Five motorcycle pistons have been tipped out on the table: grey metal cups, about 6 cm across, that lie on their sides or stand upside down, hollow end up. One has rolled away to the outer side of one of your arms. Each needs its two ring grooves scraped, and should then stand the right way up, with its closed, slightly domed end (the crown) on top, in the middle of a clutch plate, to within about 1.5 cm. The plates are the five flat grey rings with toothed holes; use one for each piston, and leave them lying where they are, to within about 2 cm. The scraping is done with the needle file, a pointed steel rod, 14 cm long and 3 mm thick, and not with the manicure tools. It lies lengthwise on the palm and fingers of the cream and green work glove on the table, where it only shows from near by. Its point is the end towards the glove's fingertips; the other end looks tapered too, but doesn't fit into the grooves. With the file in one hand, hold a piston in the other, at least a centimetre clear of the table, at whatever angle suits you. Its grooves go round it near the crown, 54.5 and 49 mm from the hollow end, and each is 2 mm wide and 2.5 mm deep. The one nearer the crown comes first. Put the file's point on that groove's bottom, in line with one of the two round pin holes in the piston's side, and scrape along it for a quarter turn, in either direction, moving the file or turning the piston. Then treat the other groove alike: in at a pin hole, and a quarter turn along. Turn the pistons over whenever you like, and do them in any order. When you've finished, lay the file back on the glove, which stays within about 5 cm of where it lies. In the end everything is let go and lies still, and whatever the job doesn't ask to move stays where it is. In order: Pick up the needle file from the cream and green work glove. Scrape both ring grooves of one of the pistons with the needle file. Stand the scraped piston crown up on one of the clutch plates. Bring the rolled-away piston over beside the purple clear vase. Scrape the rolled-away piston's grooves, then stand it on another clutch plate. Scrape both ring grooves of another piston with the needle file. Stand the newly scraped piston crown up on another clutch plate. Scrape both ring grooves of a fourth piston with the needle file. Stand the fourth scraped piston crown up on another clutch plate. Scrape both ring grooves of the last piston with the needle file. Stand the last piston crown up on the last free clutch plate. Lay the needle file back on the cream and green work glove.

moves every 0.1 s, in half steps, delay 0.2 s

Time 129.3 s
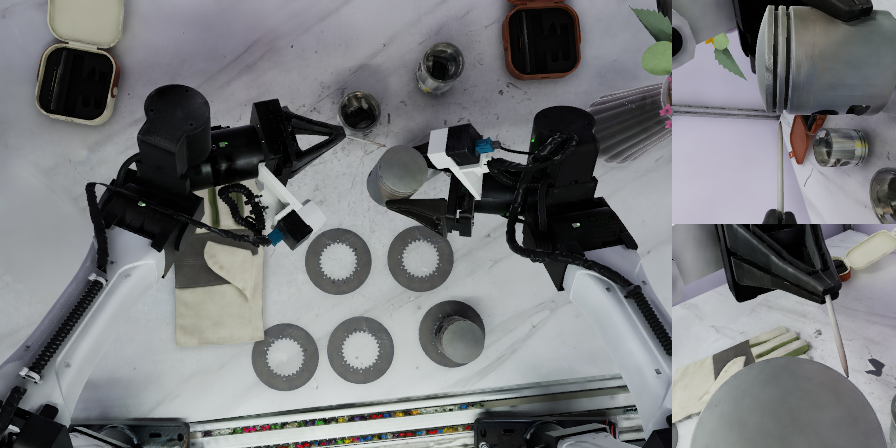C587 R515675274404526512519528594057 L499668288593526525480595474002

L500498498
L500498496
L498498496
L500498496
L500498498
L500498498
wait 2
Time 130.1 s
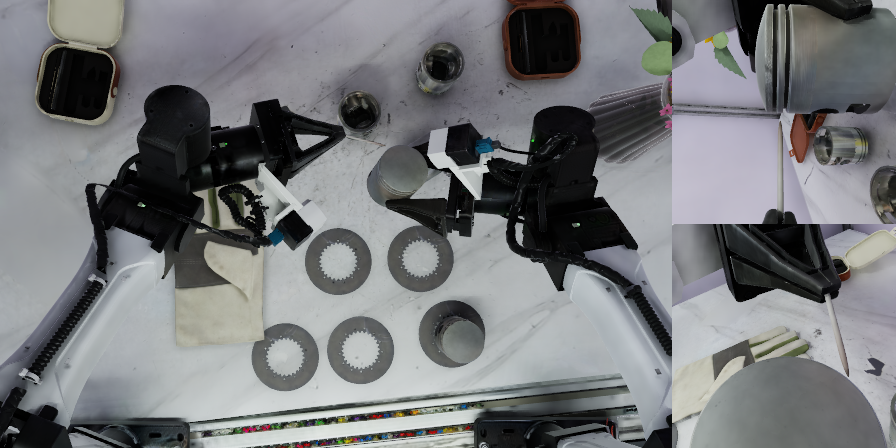C587 R515675274404526512519528594057 L499667287593526525480595475002

L500498498492498497499
L500498498484498495499
L500498496483498493499
L502498494483500493499
L503498490488504495499
L503496488492506495499
L503496488485504493499
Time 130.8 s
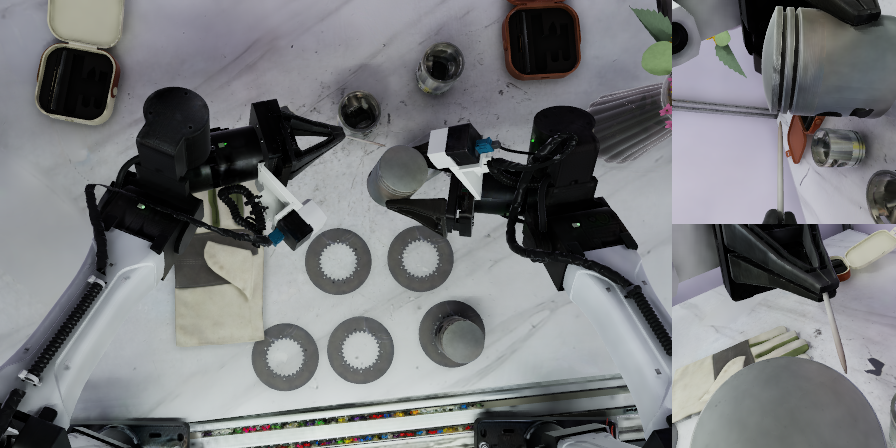C587 R515675274404526512519528594057 L499667287593526525482594470002

L503496490475502492499
L503496490477502492499
L503496492483502493499
L503496492502506498499
L503496492522512504499
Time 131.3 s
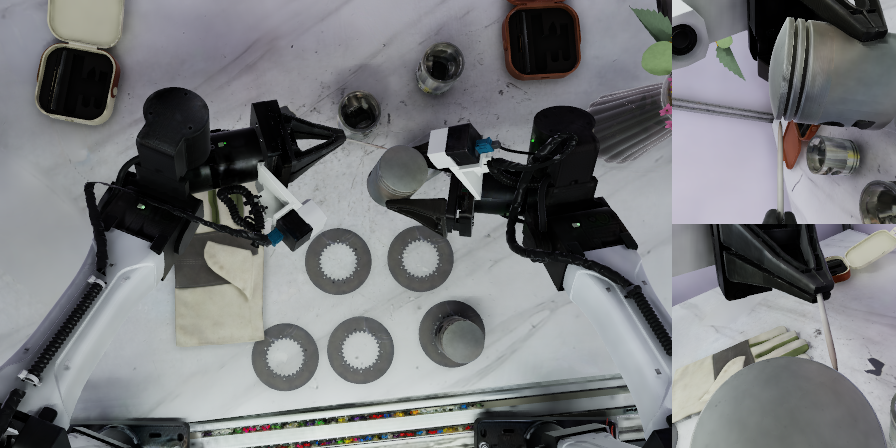C587 R515675274404526512519528594057 L499667286594525524485592463002

L502498494516508501499
L502498496504504500499
L500500496
L502500496
L502500496
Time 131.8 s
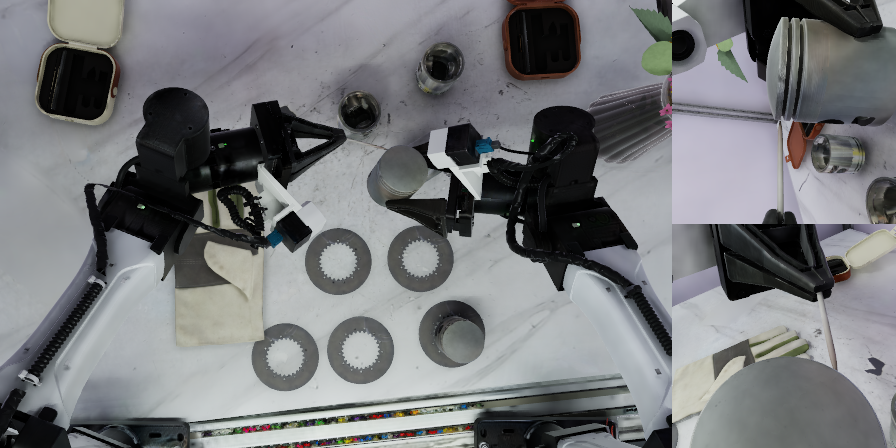C587 R515675274404527512519528594057 L499667286594525524483594469002

L500500496
L500500496
L502500496
L502500496
hold
L500500496
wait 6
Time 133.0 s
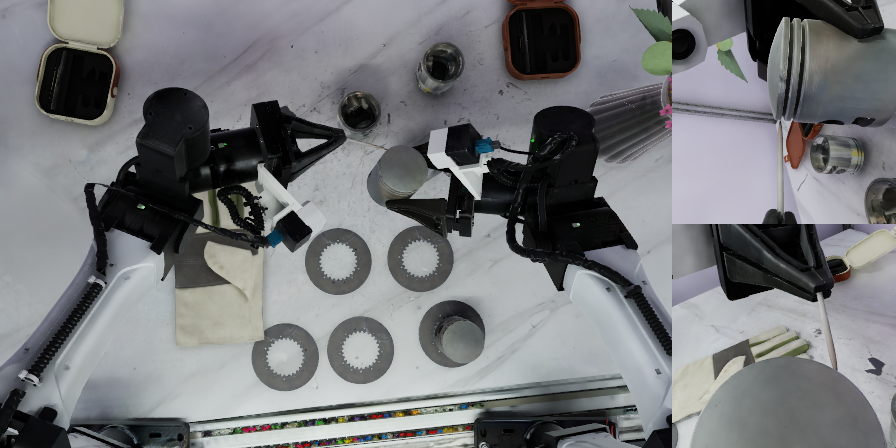C587 R515675274404527512519528594057 L499667286594525524483593468002

hold
hold
hold
hold
hold
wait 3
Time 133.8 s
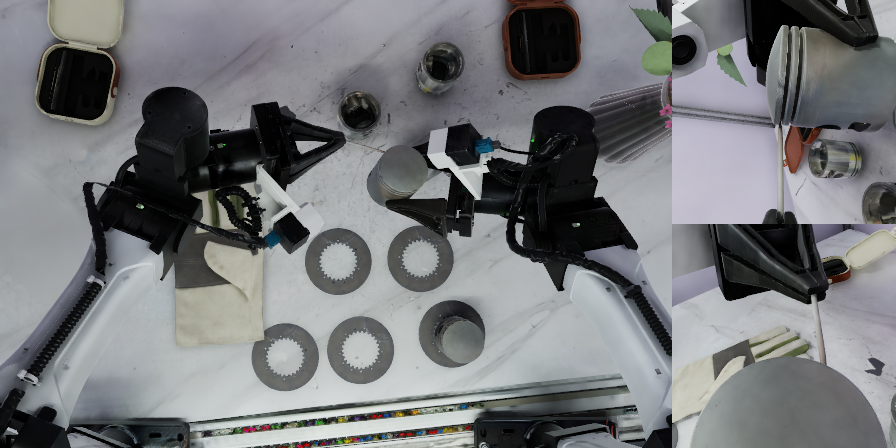C587 R515675274404526512519528594057 L499667285594525522483593468002

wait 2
L500498500512498503499
R498500502 L500496496524496506499
R500500504500504500490 L498496494522494506499
R502500506500508498490 L498494494518494505499
R501500508498514498490 L500494494512492505499
R504504506496520494490 L501498492508490505499
R504506502494526494490 L501500486508486505499
R502500498495530492490 L501496484508484505499
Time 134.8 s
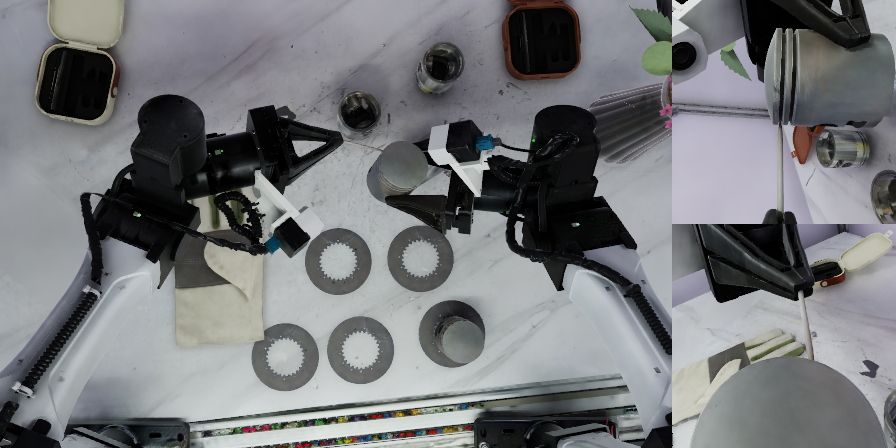C587 R515675276405527515523528593057 L498666285593526527482595473002

R500492498497530492490 L501490486510482505499
R498488498496530494490 L499488492510478505499
R498490500496530494490 L499490492508478503499
R500494498496530494490 L499494492506478502499
R498494498496530494490 L498494494506476504499
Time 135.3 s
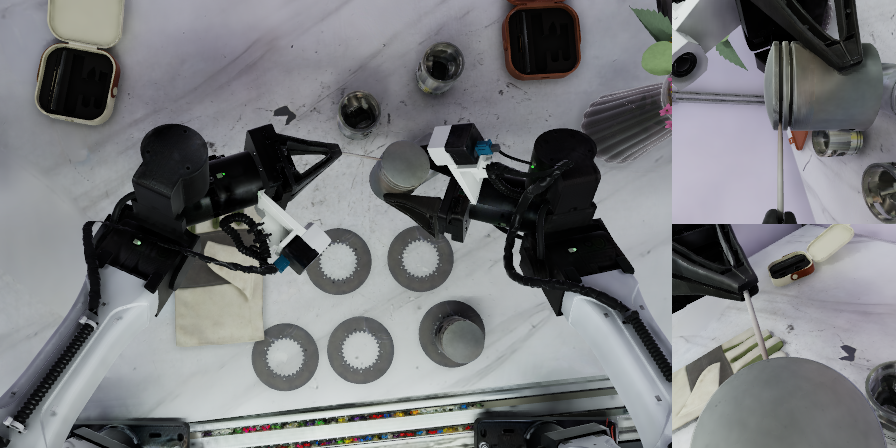C587 R516676276410533530540530587057 L498666281589528535480595474002

R498492496498530494490 L498494494508476505499
R498490496498530494490 L496492496508474505499
R498490494500528494490 L494492498508474503499
R498492496500528494490 L494494502508474503499
R498492494500528494490 L492494503508472503499
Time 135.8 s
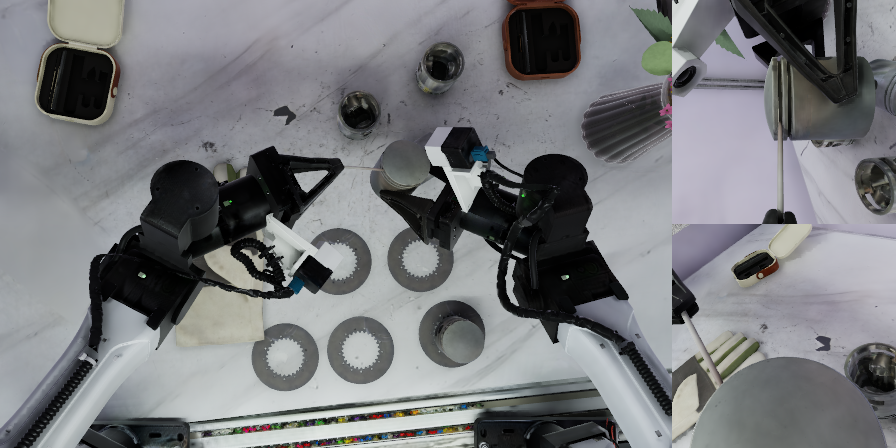C587 R516677277419539543556531577057 L499665277585530544479594474002

R500490494500528496490 L490494505508470503499
R502488494500528496490 L487492507508468505499
R502488494500528496490 L487492509510468503499
R504490494498530496490 L483492513510466505499
R507494492496530494490 L483496511508466505499
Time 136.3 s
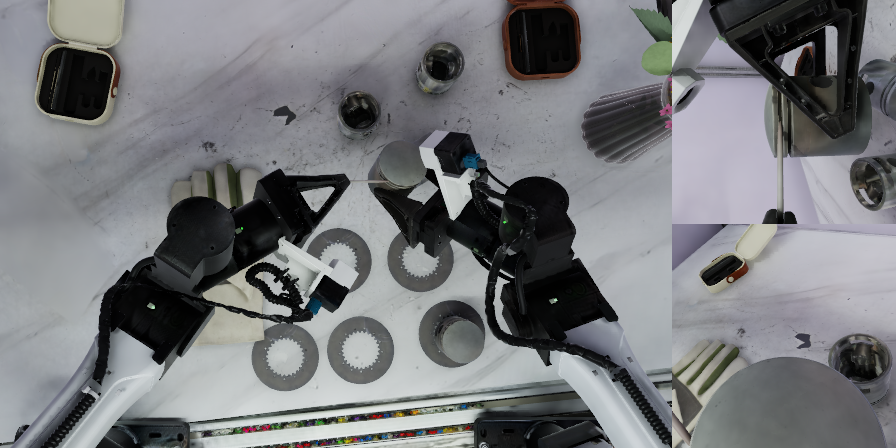C587 R515676277428543555568530567057 L500664273580531551479594475002

R511498493496532494490 L481498513508466505499
R511498493496532494490 L481498511508464505499
R513498493496532494490 L479498510508464505499
R515498493496532494490 L479498510508464505499
R516496495496532494490 L479496510508464503499
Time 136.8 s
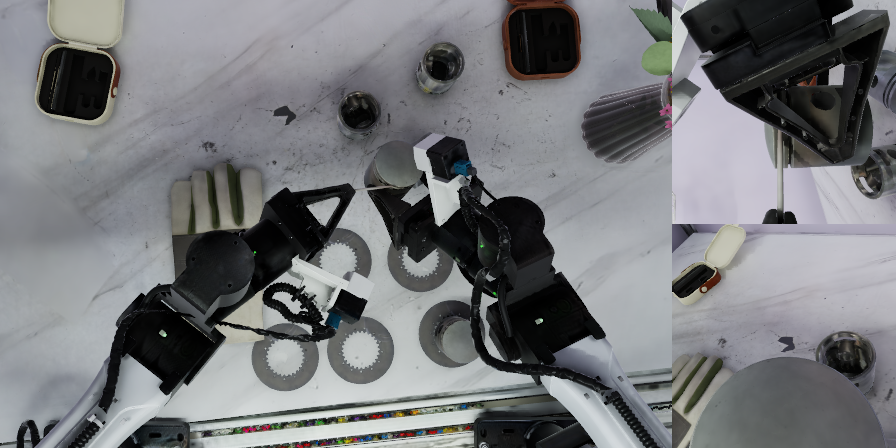C587 R514676277439547564579528555057 L502664270573532560479594475002

R514494497496530494490 L479494512508468503499
R512490497498526494490 L481492513506470502499
R508484499500522496490 L481488515508474501499
R506478498504516498490 L481486515508476499499
R506478500504512500490 L483484517508480497499
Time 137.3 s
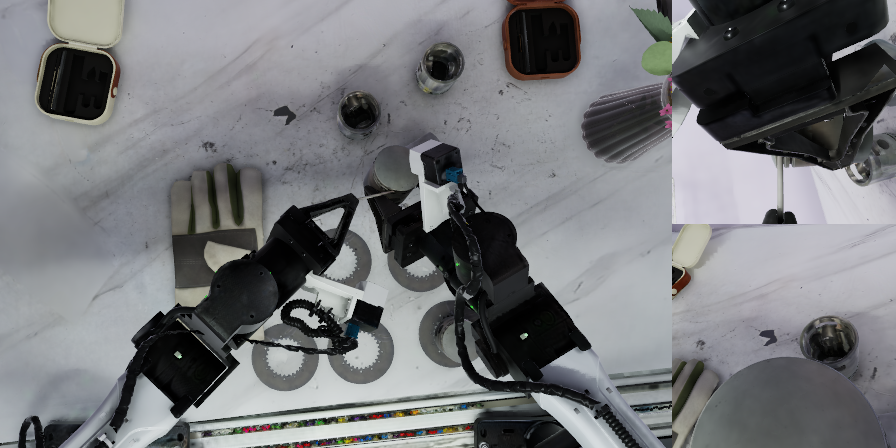C587 R514678276450552569586527543057 L502665268566534567477594474002

R506478500504508500490 L483484517506482496499
R508480499504506500490 L481484519506484496499
R508480501506506500490 L481484519508484497499
R510482501506508500490 L478484520508484497499
R510482501504508498490 L476484522508482497499
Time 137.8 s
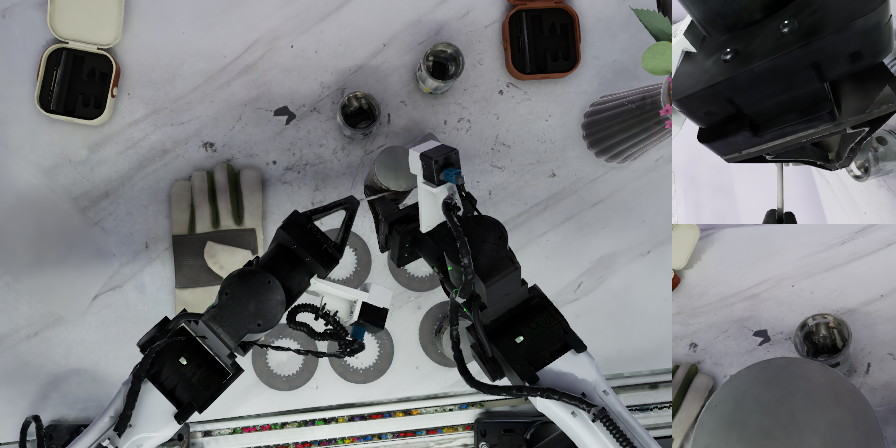C587 R514678276452553570588526540057 L503665268564534569477594474002

R510482499504508500490 L478484520508484497499
R508482499506506500490 L478484520508484497499
R506482498506506500490 L481484519508484497499
R506480498506504500490 L481484519508484497499
R506482498506504500490 L481484519508484497499
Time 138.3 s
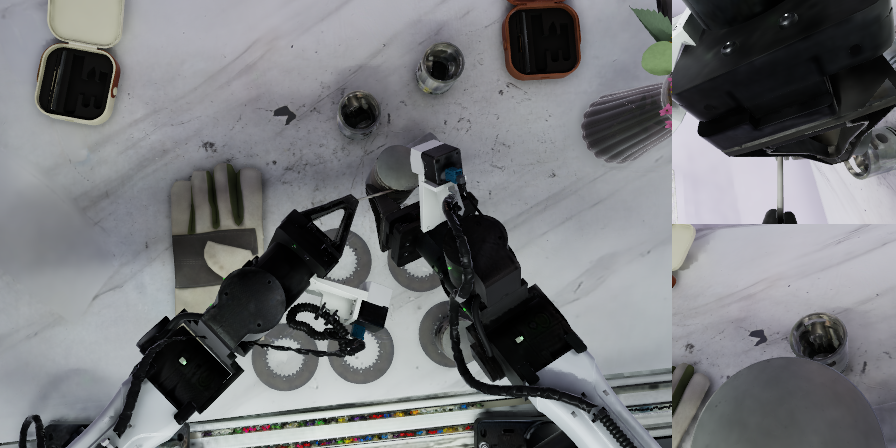C587 R515678276453553570588526539057 L502665268563535569477594474002

R504482498 L483486517506486496499
R502488496 L485490515504490496499
R498494496 L489496511502492498499
R496500496 L496502506
R496504496 L500504500
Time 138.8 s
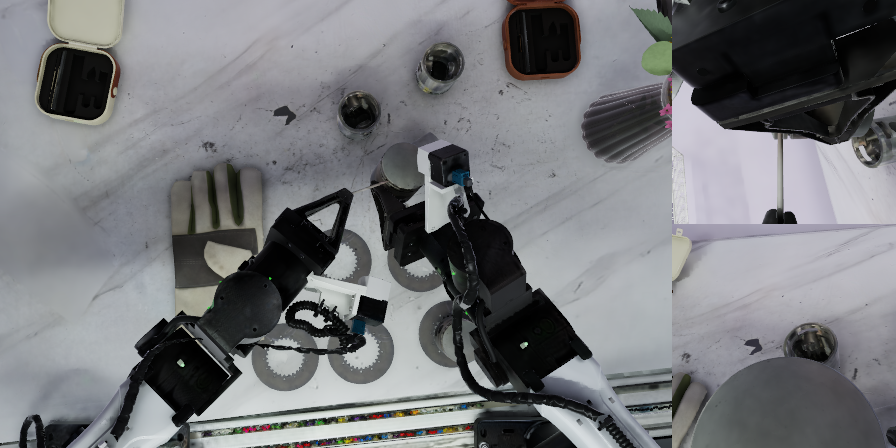C587 R516675276456551574590525537057 L500662270560531574481595476002

R498504498 L502504498
R498504498 L504502498
R498504498 L502502498
R498504498 L504502498
R498504498 L504502498
R498504498
R498504498
R498504498
R498504498
R498504498
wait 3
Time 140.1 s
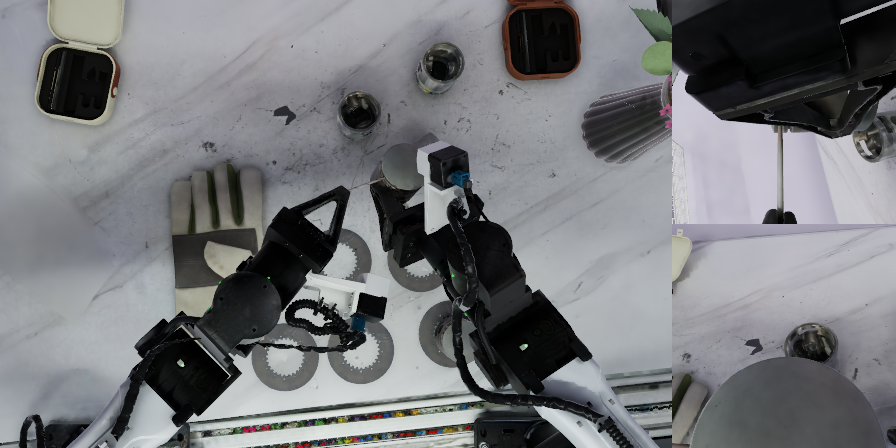C587 R516676276455551573589525537057 L500663270558531575481595475002

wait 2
L496498502
L490498501
L484496499
L480496498500500498499
L476496498
L480494498
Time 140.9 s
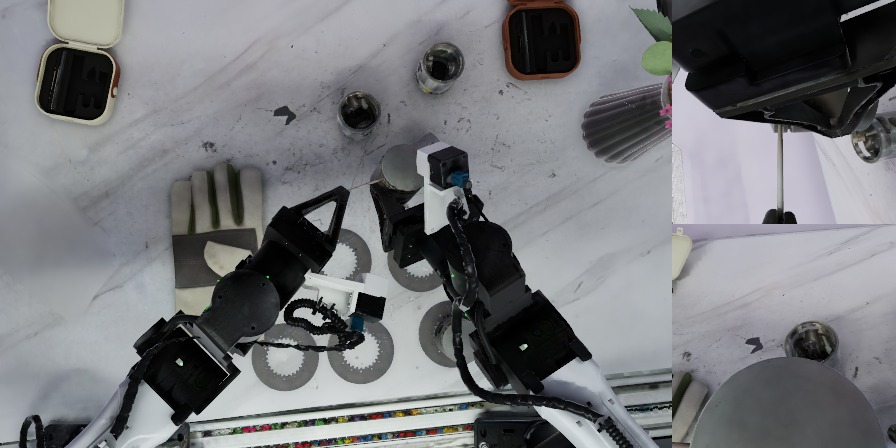C587 R516676276455551573589525538057 L499663270559532574481595475002

R506500504 L484494497
R508500505 L488494497
R508500505 L488494497
R508500505 L488494497
R508500505 L488494497
R506500504 L490496497
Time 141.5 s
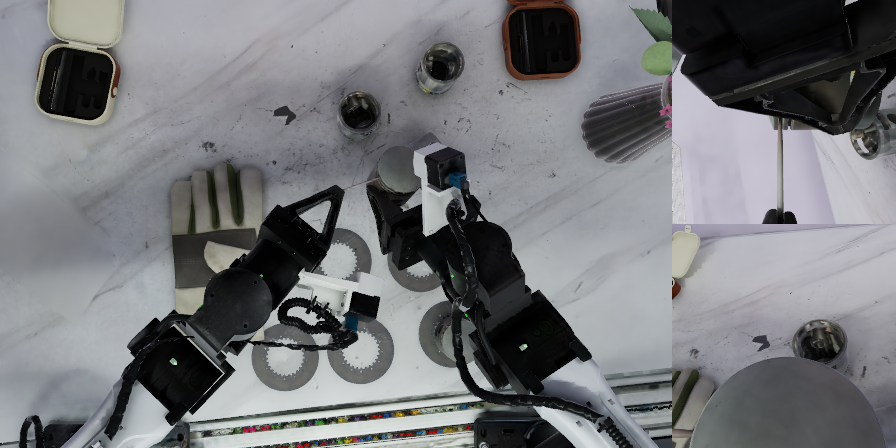C587 R515676275453551572588526539057 L498663270559531574481595475002

R506500504 L494498500
R506500504 L496506500
R504500504 L498510500
R504500502 L500508500
L500506500
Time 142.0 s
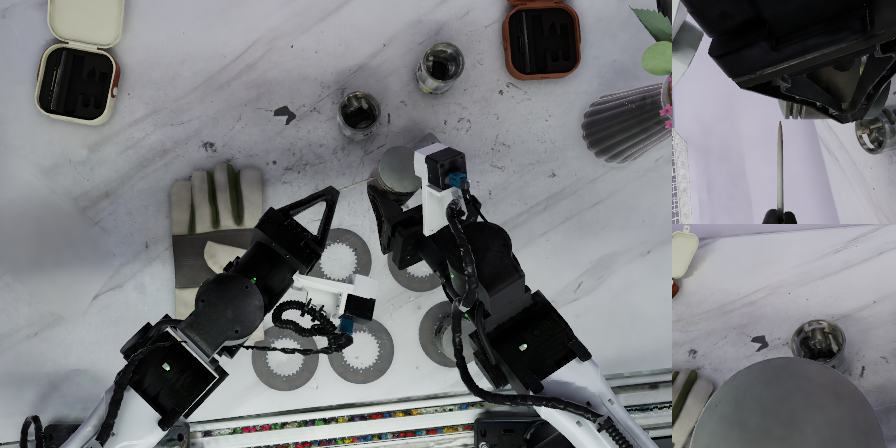C587 R515676275454551572589526539057 L497662270559530575482595476002

L500504500
L502504500
L502504502
L500504502
L500504500
L502504500
L500504502
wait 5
R486492495504480504490 L502500496500516496499
R473486488509460509490 L503498492498532494499
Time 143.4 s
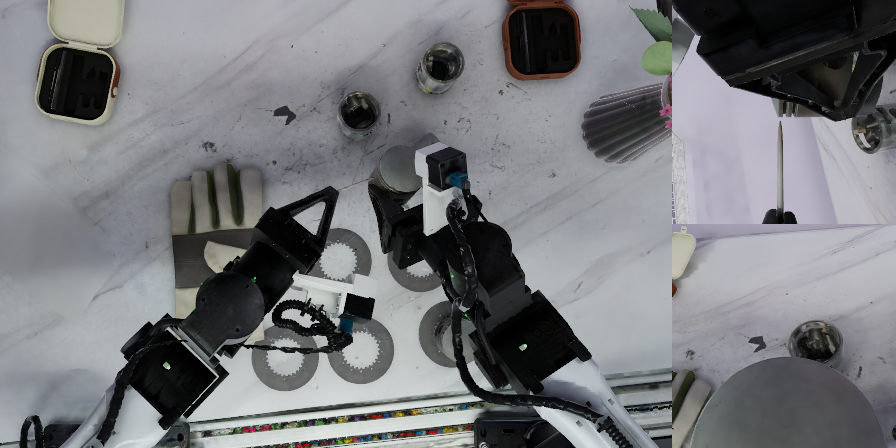C587 R516676276454551573589525538057 L497662270559531575482595475002

R469484482513440515490 L502500500497544492499
R471480480517428519490 L506498506497552490499
R474480478518422521490 L513500513495556488499
R472482474518418523490 L517494519497558486499
R474488470516416523490 L524482526499556482499
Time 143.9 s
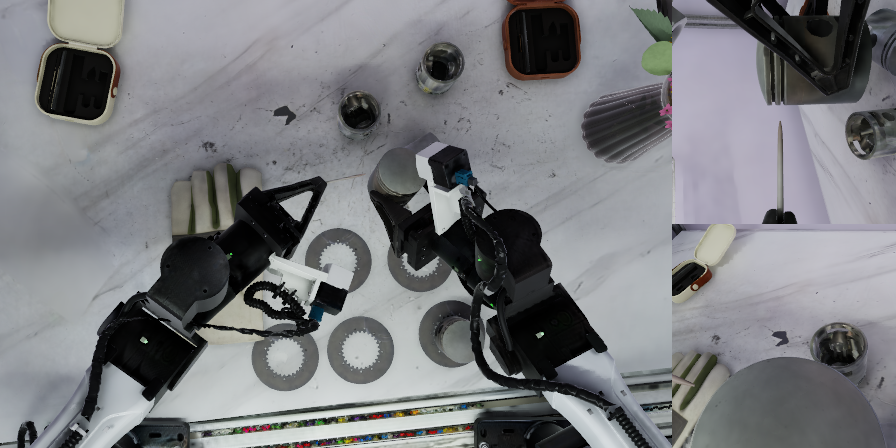C587 R515675275435545561575528560057 L493667274572533561480594473002

R478490468514416523490 L526478528501556482499
R482482475514420523490 L528484526499552484499
R484472479516426523490 L528490524499548486499
R485472481512436521490 L527494516499540488499
R490482479507446519490 L525496512499534490499
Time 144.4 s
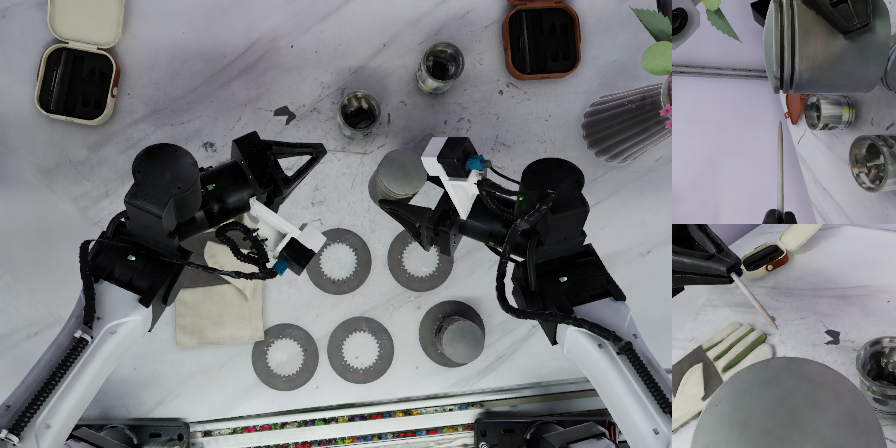C587 R515677275412535532542529586057 L494668285588528539481595474002

R493488483501460514490 L524496504498526494499
R495490488497472512490 L522492500498518496499
R497490486495482510490 L517490493498512498499
R495490486493486508490 L513490487496508498499
R497492486491488507490 L511492489496506498499
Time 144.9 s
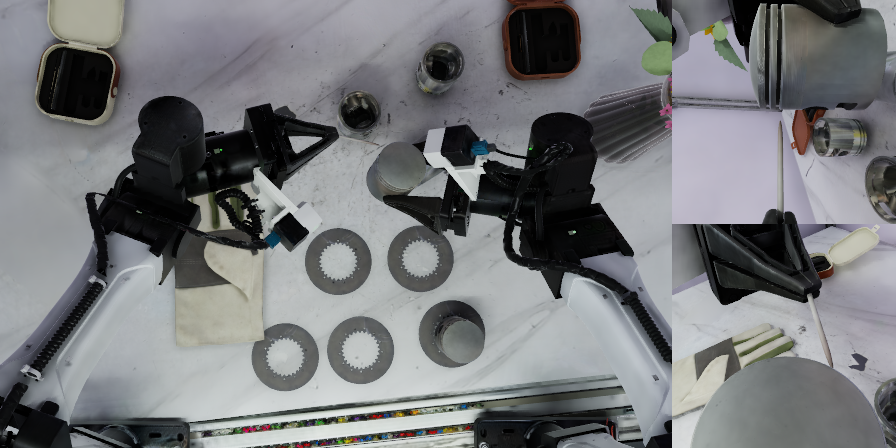C587 R515676276406529517525524594057 L498669288593524528482596477002

R497492486491490507490 L509494491496506500499
R497492486491490507490 L509494491496504500499
R497492488489490507490 L509494491496504500499
R497494490491492507490 L509494491
R497494492494494506490 L507494492
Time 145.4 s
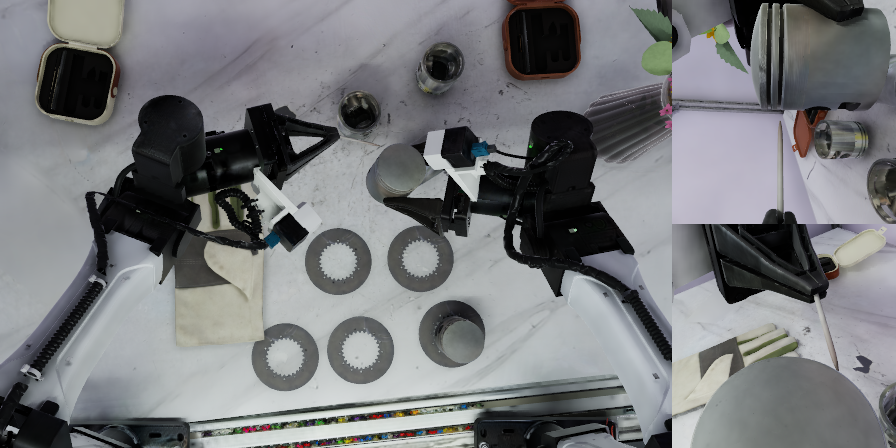C587 R515676275405528515522525594057 L498669287593524528482596477002

R499498492496496504490 L504492494
R500500496 L504490494
L504490496
L504492496
L504492498
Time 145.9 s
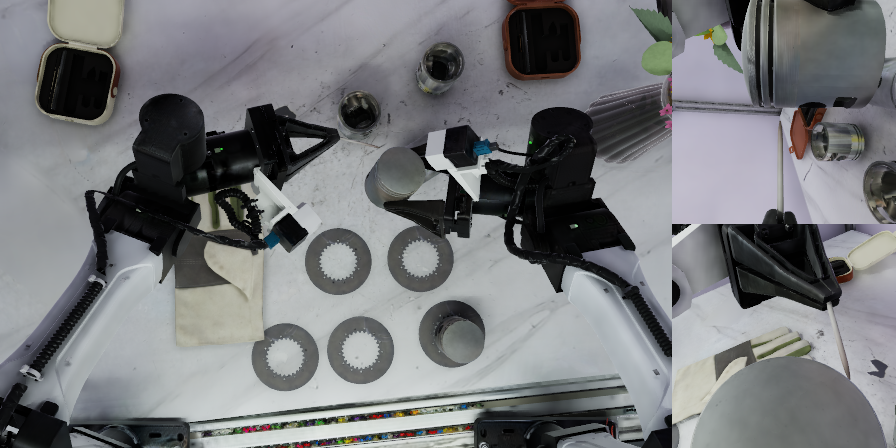C587 R514675274404526511518528594057 L498669287593525527482595475002

L502494498
L502494498
L500496498
L500496500
L500496500
L500496500
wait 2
L500496500
